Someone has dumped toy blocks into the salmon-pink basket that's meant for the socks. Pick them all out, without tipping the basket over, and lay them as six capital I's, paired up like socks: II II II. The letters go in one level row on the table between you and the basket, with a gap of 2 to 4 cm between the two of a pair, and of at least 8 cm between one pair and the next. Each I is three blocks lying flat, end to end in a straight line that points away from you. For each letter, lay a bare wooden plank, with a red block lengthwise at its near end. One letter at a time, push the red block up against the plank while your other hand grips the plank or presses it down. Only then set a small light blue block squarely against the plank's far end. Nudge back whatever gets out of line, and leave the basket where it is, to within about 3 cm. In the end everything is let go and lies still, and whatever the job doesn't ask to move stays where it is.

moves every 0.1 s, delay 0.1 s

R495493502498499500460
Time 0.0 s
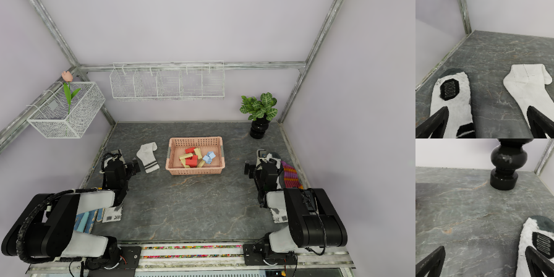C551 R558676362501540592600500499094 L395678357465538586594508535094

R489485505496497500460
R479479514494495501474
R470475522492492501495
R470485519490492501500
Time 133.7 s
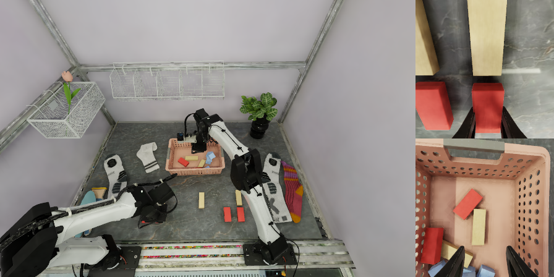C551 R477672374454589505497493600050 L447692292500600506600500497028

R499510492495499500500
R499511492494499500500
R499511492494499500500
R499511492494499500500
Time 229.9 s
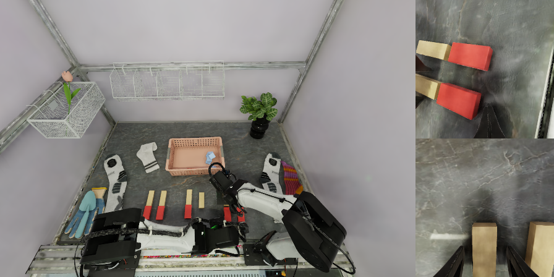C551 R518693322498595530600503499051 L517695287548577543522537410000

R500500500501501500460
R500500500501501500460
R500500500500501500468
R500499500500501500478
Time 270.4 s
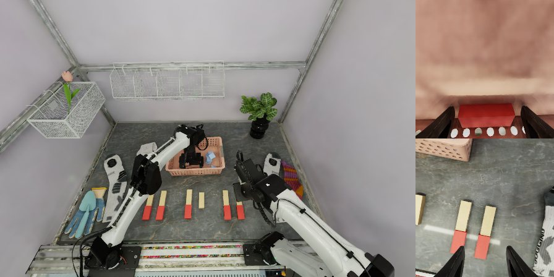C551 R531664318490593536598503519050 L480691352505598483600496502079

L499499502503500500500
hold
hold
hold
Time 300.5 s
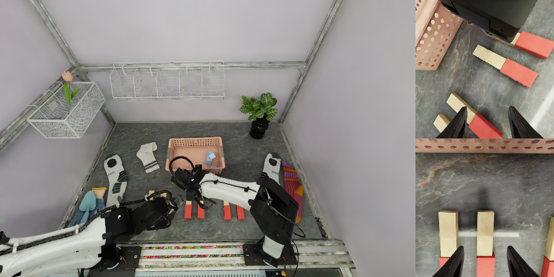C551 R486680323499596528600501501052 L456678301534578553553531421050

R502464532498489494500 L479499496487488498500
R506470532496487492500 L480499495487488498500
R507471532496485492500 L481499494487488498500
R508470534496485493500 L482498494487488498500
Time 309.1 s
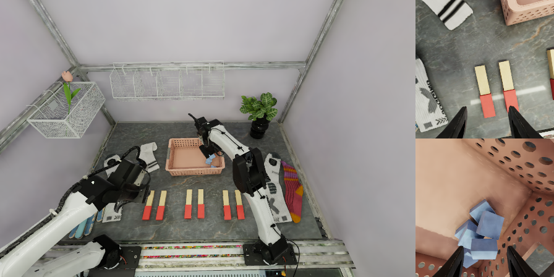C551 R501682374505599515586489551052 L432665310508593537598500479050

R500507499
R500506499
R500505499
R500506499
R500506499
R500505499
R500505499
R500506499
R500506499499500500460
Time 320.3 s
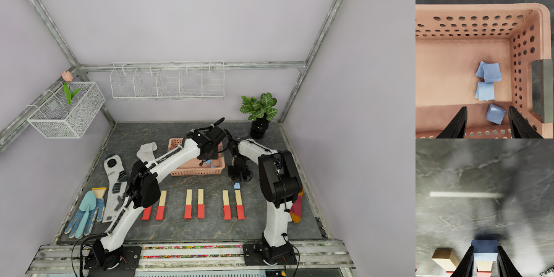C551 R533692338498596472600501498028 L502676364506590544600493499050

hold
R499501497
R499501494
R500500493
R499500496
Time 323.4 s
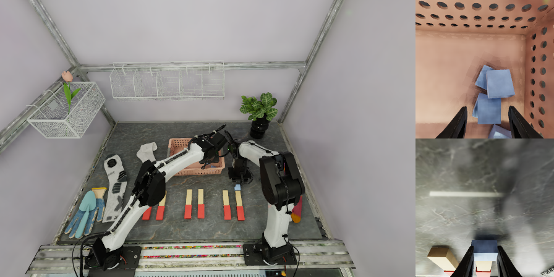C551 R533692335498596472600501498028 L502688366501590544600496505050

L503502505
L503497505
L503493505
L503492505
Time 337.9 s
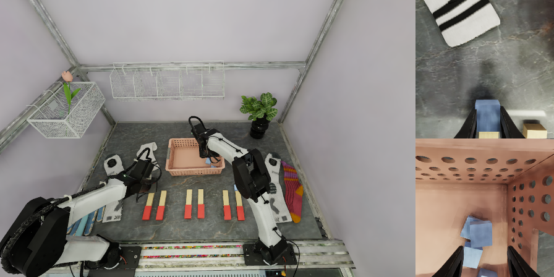C551 R501684378512593535599488499052 L431691329499591541600500502026

R499498514508502502500 L505505501502502499490
R501499510505501501500 L504503501
R502503506503501501500 L504502501
R503505505 L504501502
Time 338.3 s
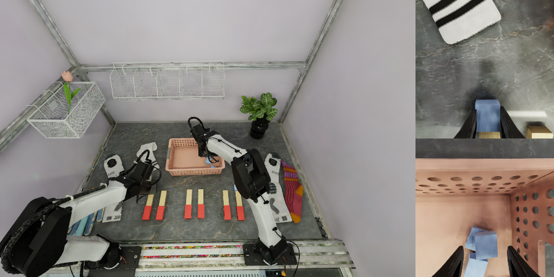C551 R500685381511591541599490497052 L431693328500590543600500501026

R504508505 L505501502
R504509505 L504501501
R503509505 L504501501
R504509504 L504501500
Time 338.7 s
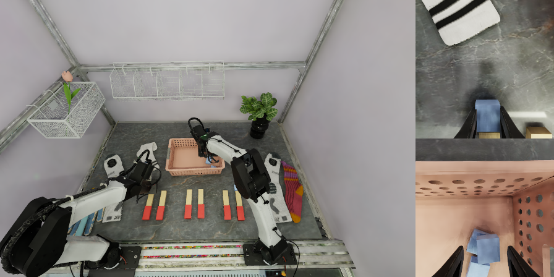C551 R499685382509590543600491497052 L431693329500590543600500501026

R504509502 L504501500
R505509501 L504502500
R504509501 L503502500
R505509501 L504501500
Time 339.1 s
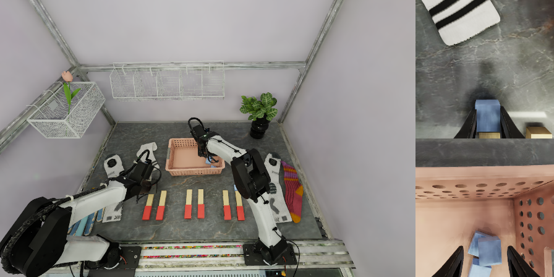C551 R499685383509589544600492497052 L431693329500590543600500500026

R505509501 L504501500
R505509501 L504502500
R504509501 L503501500
R504508500 L503501500
R504506500 L504501500
R504505500 L504501500
R504505501 L504501500
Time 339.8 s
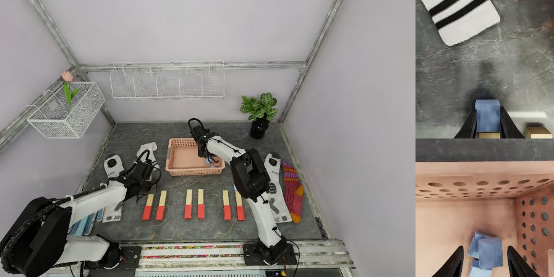C551 R499687383509590543600491497052 L431693329500590543600500500026

R504504501 L503501500
R503504501 L503501500
R504504501 L503502500
R503504501 L504501500
R503504501 L504501500
R504504501 L504501500
R504504501 L504501500
R504504501 L504501500
R504504501 L503501501
R503504501 L502501501
R503504501 L502501501
R503504500 L502501501
R502502500 L502501500
R502501500 L502501500
R502501501 L501501500
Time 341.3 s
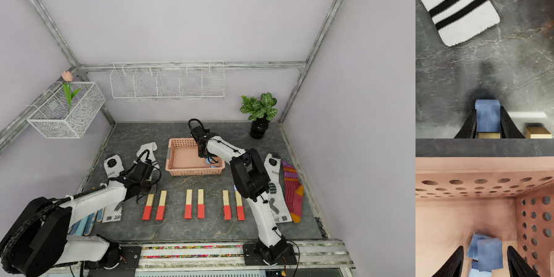C551 R499687382510590543600491497052 L431693329500590544600500500026

R502501501
R502501501 L501502500
R502501501
R502501501
R502501500
hold
L501502499
hold
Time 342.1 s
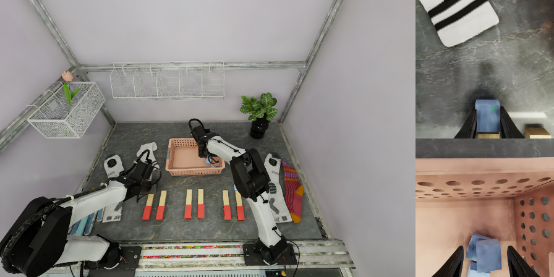C551 R499688383510590543600491496052 L431693329500590544600499500026

hold
hold
R500500500500500499460 L500500497
R500500500500500500460 L500500494
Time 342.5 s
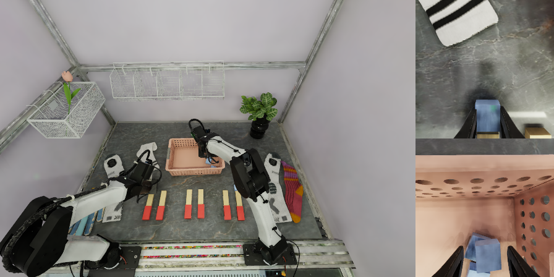C551 R500688383510590543599491496043 L431693329500590543600500500026

R500500500500500500467 L500501492
R500499500500500500474 L499500493
R499499500500500500474 L498499495
R499499500500500500474 L498499496
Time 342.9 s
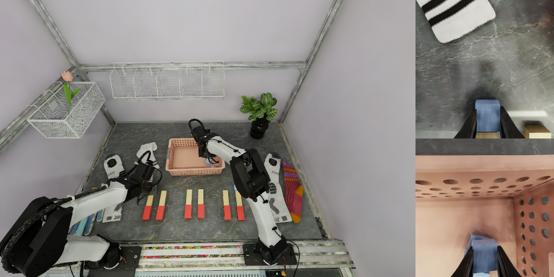C551 R500688383510590543599490496028 L432694328501590543600500499026

R500500500 L498499496
L498499496
L498499496
L498499496
L498499496
L498499497
L498499498
L498499499
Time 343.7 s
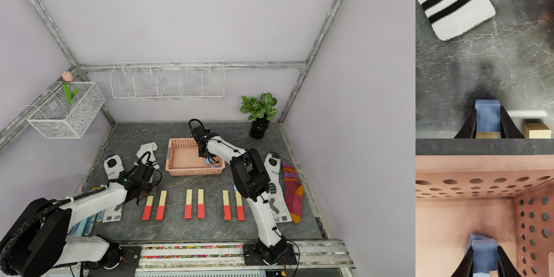C551 R500688383510590543599490496028 L432694327501590543600499499026

L498499499
L498499499
L498499499
hold
hold
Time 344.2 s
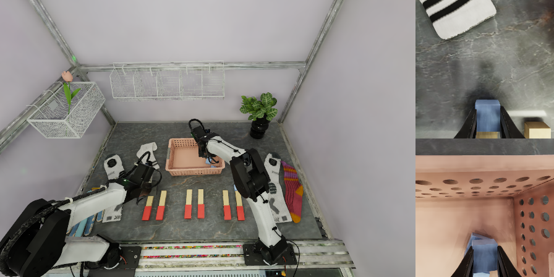C551 R500688383510590543599490496028 L432694327501590543600499499026

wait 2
L499500501500499500521
L499500501501499500521
L499500501501500500518
hold
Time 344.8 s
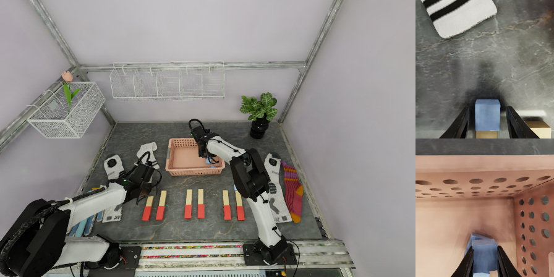C551 R500688383510590543599490496028 L432694327501590543600499500045

L500499502
L500498503
R498489499 L501490502
R497478498 L501482501
R497464495 L501476500
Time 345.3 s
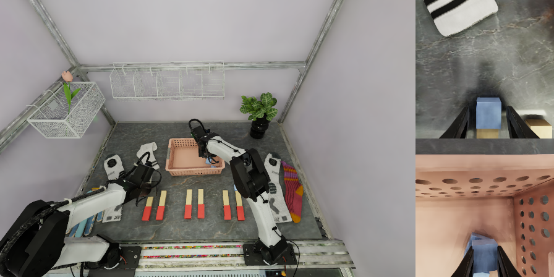C551 R500688382511590542599490496028 L431693326501590543600499500045

R496453493 L502471501
R497448485 L502471501
R497443477 L502473499
R495439472502501502490 L501475499501500500500
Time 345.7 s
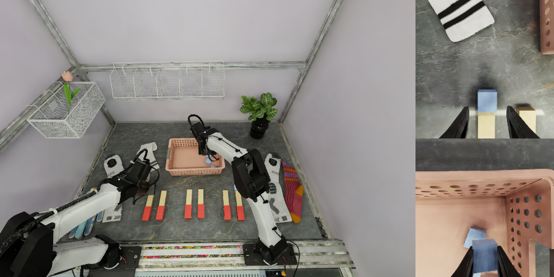C551 R500681381513591540599488497028 L431686325501590544600499499045

R495433461503502504490 L503467492501503500505
R496431451503503504490 L506457486501507500505
R501441445502504503490 L507454482501510500500
R505454444501504502490 L506458479500511500500
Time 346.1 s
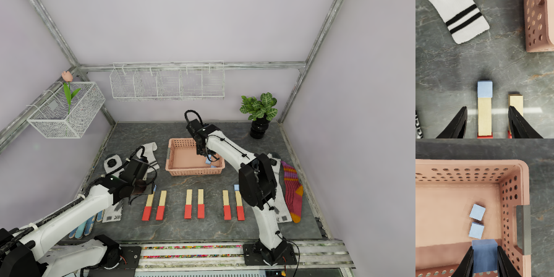C551 R499668373512591541599489497028 L432678323503589545600498498050

R508468447500504501490 L504468475498512501500
R508480463499504501490 L503481479496510501500
R508488464500504502490 L504485481496510501500
R508494461502504503490 L504486482496510501500
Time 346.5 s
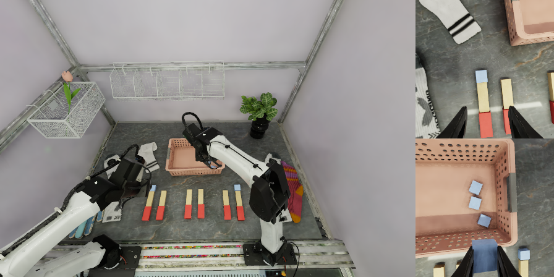C551 R499659357512591540599489495028 L432666316507588546599498489050

R508497453502504503490 L505484481497511501500
R503502461504503505490 L504491486497508501500
R499510471506504506490 L503502491495506502500
R500518479506504506490 L502511495493504503500
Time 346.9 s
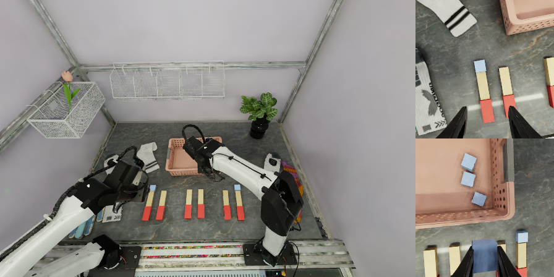C551 R503663344514592537599487495028 L432663311508590543598499482050

R498522485506503506490 L503509498494504502500
R496518490506503507490 L504506499496503501500
R495512494507502507490 L504503499498503500500
R494501498507502507490 L504502500499503500500
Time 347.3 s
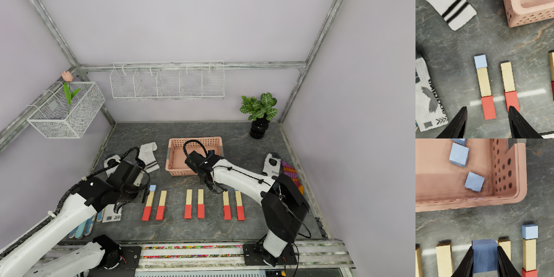C551 R505674337515592536599486493027 L432665310507592539598501481050

R494498498507502507490 L504502500499503500500
R495497498506501506490 L504502500
R497499496505501505490 L504502500
R497498496504501505490 L504502500
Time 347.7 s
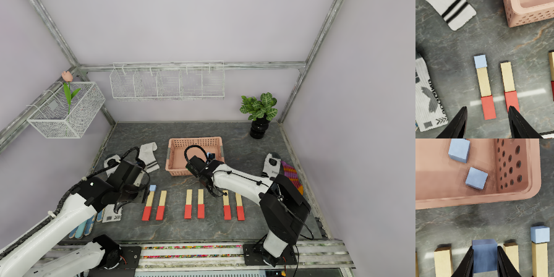C551 R504679336513591539599489492027 L432665310507592539598501481050

R497497496504501504490 L503502500
R496495497504501504490 L502501501
R496495498503501503490 L502501501
R497496498502501502490
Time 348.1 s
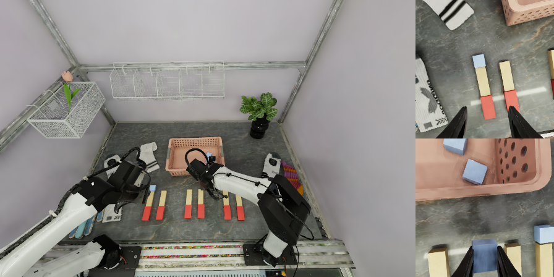C551 R505682335513591539599489492027 L432665310507592538598501479050

R498498499
R499498498
R499498498
R499497497
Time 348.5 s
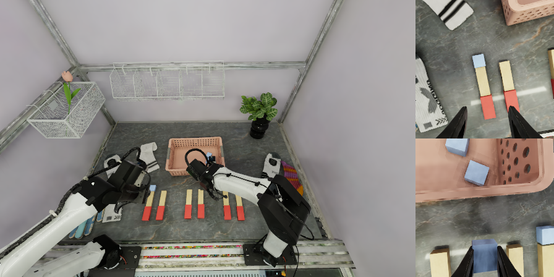C551 R504682335512591540599490492027 L432665310507592538598501479050

R499497497
R499497497
R499497497
R499497497
R500497497
R500497497
R500497498
R499496498
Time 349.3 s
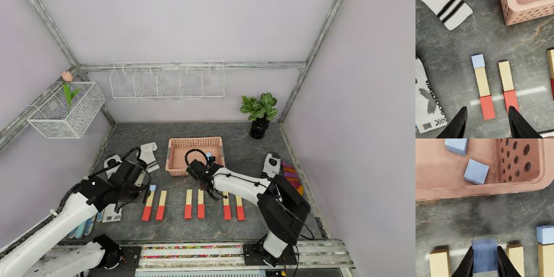C551 R504682335512591540599490491027 L432665310508592538598500479050

R499496498
R499496498
R509500501 L506493508
R519504504502499501490 L513487516499500499500
R527507506502498501490 L521480525499501499500
R528503510504497502490 L525476529
R520498512505497504490 L523478525500501498500
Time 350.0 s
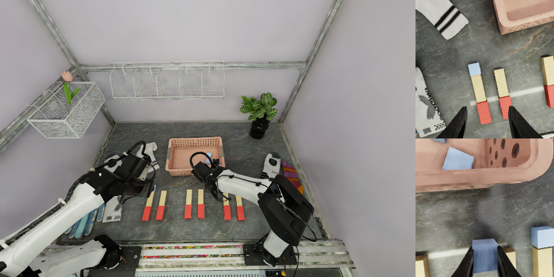C551 R510687334515591538599488491027 L436663314508593537598500478050

R511498510505496505490 L524482524
R506500507504496505490 L524485524498500499500
R504501504503496505490 L526486525
R500502501503497505490 L528489526497500499500
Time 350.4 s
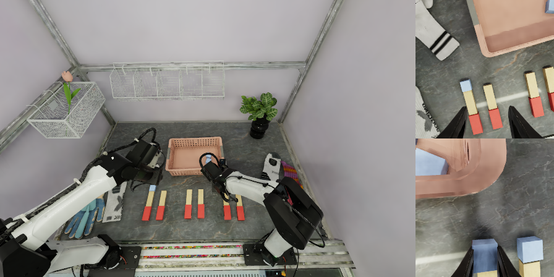C551 R518690336514590541599488492027 L446657326511592537597499475050

R497502499503497505490 L528490525497500499500
R494502498502498505490 L528492525497500499500
R493498500502498505490 L529495525497500499500
R494498500501499504490 L530499524497499499500
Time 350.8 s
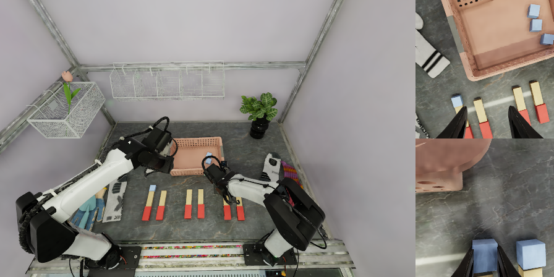C551 R519692336513590542599489493027 L454654335512592536596498473050

R495498500501499504490 L530500523497499499500
R496498499500499503490 L531504523497499499500
R496498499500499503490 L531506523497500499500
R496498498500499503490 L531508522497500499500
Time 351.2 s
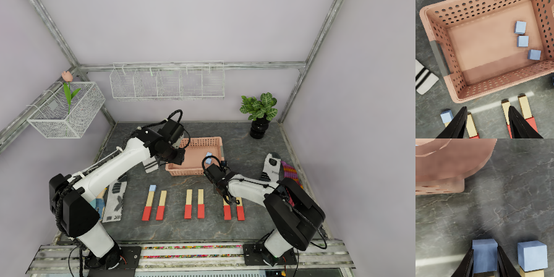C551 R519692336513589543599489493027 L467654345514593535596497471050

R497498498500499503490 L531512520496500500500
R497498498500499503490 L531514519496500500500
R497498498500499503490 L531516518496499500500
R497498498500499503490 L530520516496499500500
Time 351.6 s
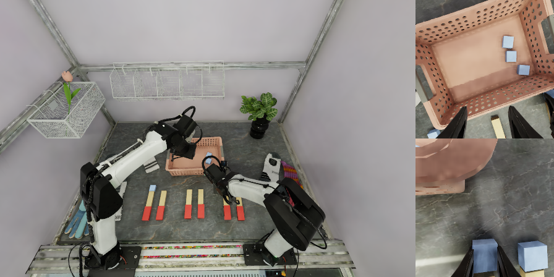C551 R519692336513589543599490493027 L476657353516593534595495469050

R497498498500499503490 L529523515496499500500
R497498498500499503490 L527523513496500500500
R497498498 L524523510497500500500
R497498498 L520521507497499500500
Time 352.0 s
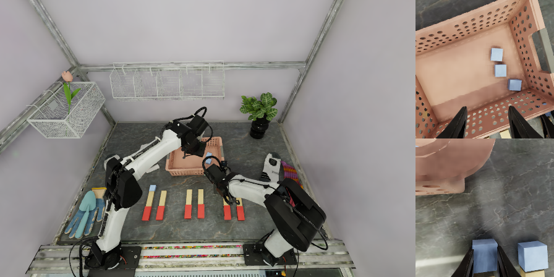C551 R519692336512589544599490493027 L487664360517593533594494468050

R497498499 L517519504497499500500
R498498499 L515515504497499500500
L508511502497499500500
L505510500497498501500
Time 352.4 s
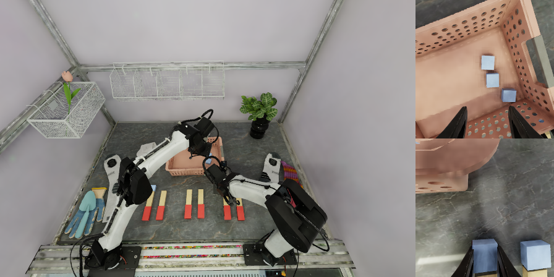C551 R518692336510590543599492493027 L494670363518593532594493466050

L503510499497498501500
L505510500497498501500
L505513499497499501500
L504513499497499501500
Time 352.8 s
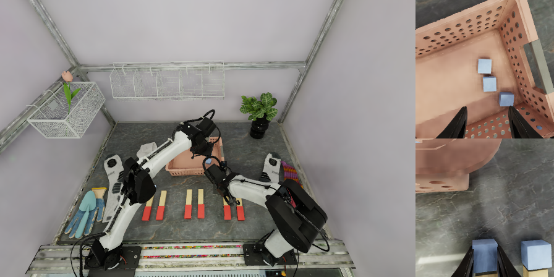C551 R518692336509590543600493494027 L496671364519593531594493466050

L504513498497499501500
L504511499
L503509499
L501507499
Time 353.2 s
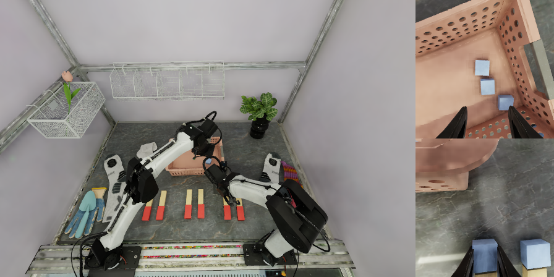C551 R518692336510590543600492494027 L498674364518593530594493466050

L501505499
R500499502 L500504499
R500499502 L500505499
R500499502 L499505498
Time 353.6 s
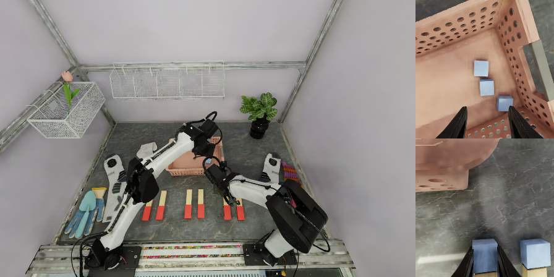C551 R518692336510590542600492494027 L498674364519593531594492466050

R500499502 L499505498
R500499502 L499505498
R500499502 L500505498
R500499502 L499505498
R500499502 L499505498
L499506498498498501500
L499506498498498501500
L499506498498498501500
L499506498498498501500
L499506498
L499505498
L499504498
L499502499
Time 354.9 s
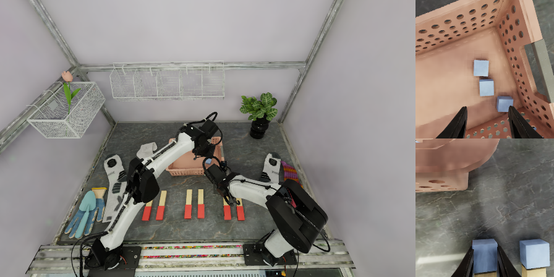C551 R518692336510590543599492494027 L498675364518594530594492467050

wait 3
R500501497
R500501494
R500501492
R500501492
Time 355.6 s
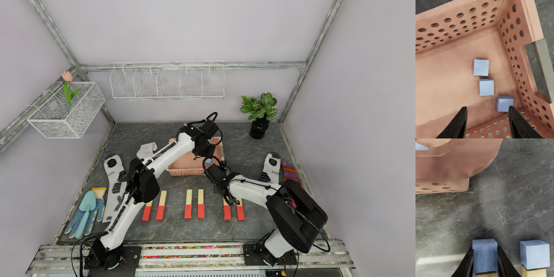C551 R518692336510590543599492494027 L498675364518594530594492467050

R501502492
R503504493
R503504493
R503504494
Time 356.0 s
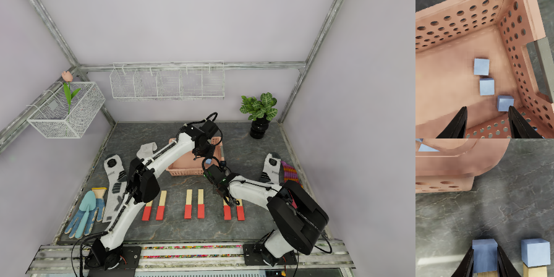C551 R517691336509589544600493494027 L498675364518594529594492467050

R503504494
R503504494
R503504494
R503503494
R503503495
R502503496
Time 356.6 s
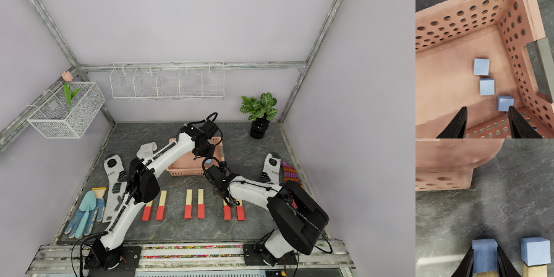C551 R517691335509589544600493494027 L498675364518594529594492467050

R502502496
R502502496
R502502496
R502502496
R502503496
R502502497
R501502498
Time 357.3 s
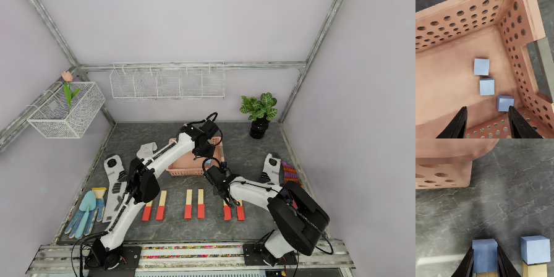C551 R517691335509589544600493494027 L498675364518594529594492467050

R501501498
R501501498
R501501498
R501501498
R501501498
R501501499
R501501499
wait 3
R501501499499500500521
R500501499499500500521
R500501499499500500518
hold
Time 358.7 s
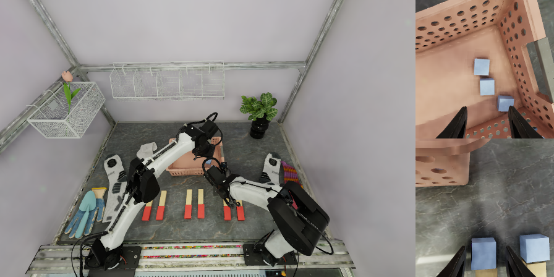C551 R518692334510590543599492494046 L498675364517594529594493467050

hold
hold
R498493500 L502507509503501500500
R498486498 L504514518506503499500
R496479498 L507523529510504499500
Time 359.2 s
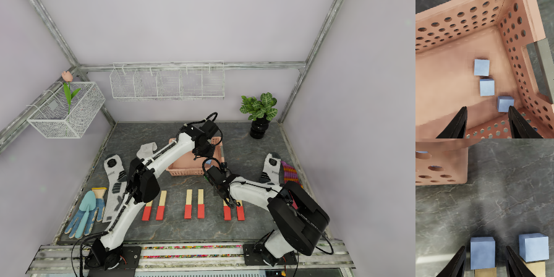C551 R518691333511590542599491494047 L498675364518594530594493467050

R494473499 L507531535511505499500
R494478501 L505526527509505500500
R497480499 L502528522506503500500
R498480497 L500527518504501500500
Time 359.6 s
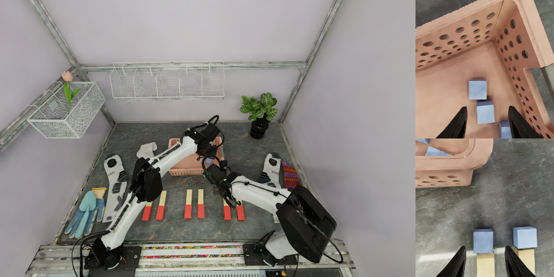C551 R517686333510590543600492494047 L502683370520591536593494463050

R508480498499499502500 L500527516503501499500
R517480500499499504500 L498529513
R524488502498498505506 L496522509
R527499501497497504506 L496513508
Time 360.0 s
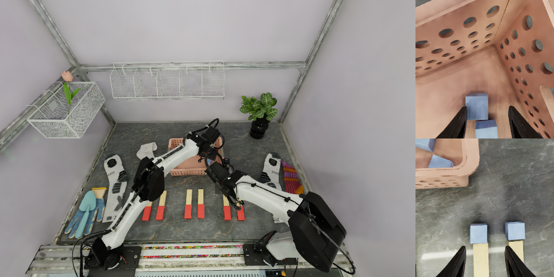C551 R520679332508590543600495493048 L503690374521590539592495462050

R523509498495494503500 L495513505
R515509499496493504500 L494513503
R508505502498493505500 L493513503
R504503503500494505500 L493513502
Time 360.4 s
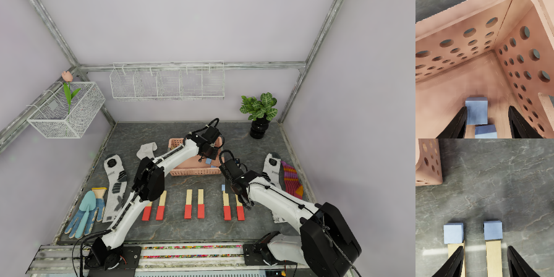C551 R530681331506592539600496493052 L504690375522589540592494462050

R502502503501494504500 L493513502
R503503503501495504500 L493513502
R503502504501495504500 L493513502
R504502505501496504500 L493513502
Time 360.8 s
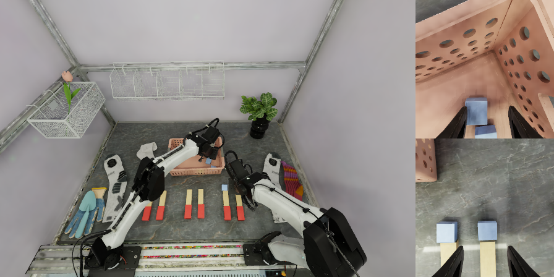C551 R532682331503592539600499496052 L504690375522589541592494461050

R502501505501496504500 L493513502
R499500504502496503500 L493513501
R497499504502497503500 L494512499
R496499504502497503500 L495512498497500502500
